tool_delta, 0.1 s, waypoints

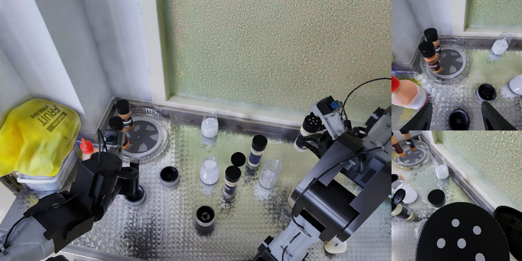R 286 624 447, -55 57 61, 74 1 67, 37. L -173 633 377, 12 52 84, 99 0 -15, 62. Camera 805, 0 80 60, 100 0 0

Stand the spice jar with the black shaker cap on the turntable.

R538479521510499494463 L500500500501500499501
